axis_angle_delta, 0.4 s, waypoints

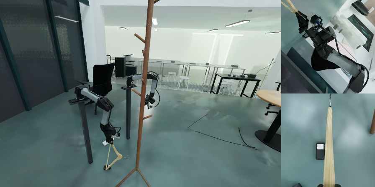R 289 -163 431, 15 25 -96, 85 -53 -1, 12. L 270 298 703, 24 -92 -32, 71 -6 70, 59. Camera 1148 -680 1417, -63 67 -38, 71 70 5

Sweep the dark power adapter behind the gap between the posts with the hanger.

right position: -1.7 1.7 -0.4; rotation: 0.44 0.71 -0.55 2.9; gripper: 0.0
left position: 0.0 0.0 0.0; rotation: -0.93 0.33 0.17 0.6; gripper: 6.0
